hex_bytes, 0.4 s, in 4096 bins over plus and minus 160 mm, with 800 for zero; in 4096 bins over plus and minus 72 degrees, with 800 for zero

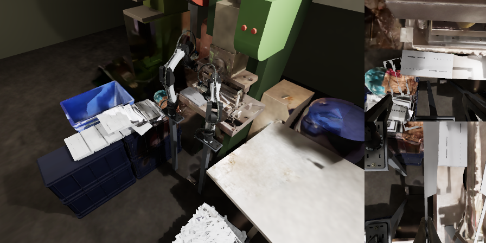R 177 942 1177, -22 87 43, 73 -14 67, 3. L 78 852 1452, 34 88 33, 71 -1 -70, 93. Camera 1170, 0 71 70, 100 0 0

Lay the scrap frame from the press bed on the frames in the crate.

46C91B52E6DB7EA951FFF800800800800800800000
